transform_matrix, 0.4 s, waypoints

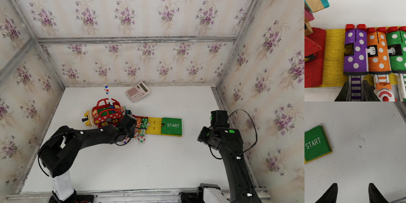R 237 -332 162, 42 -5 -91, -47 -87 -16, 50. L 372 68 36, 62 -8 -78, -15 -99 -2, 22. Camera -126 -59 878, 65 -2 -76, -2 -100 1
right matrix: 0.779 -0.469 0.415 0.237 -0.494 -0.868 -0.054 -0.332 0.386 -0.163 -0.908 0.162; gripper: 0.050
left matrix: 0.768 -0.151 0.622 0.372 -0.133 -0.988 -0.076 0.068 0.626 -0.025 -0.779 0.036; gripper: 0.022

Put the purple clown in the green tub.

left matrix: 0.751 -0.147 0.644 0.371 -0.116 -0.989 -0.091 0.067 0.650 -0.007 -0.760 0.054; gripper: 0.000
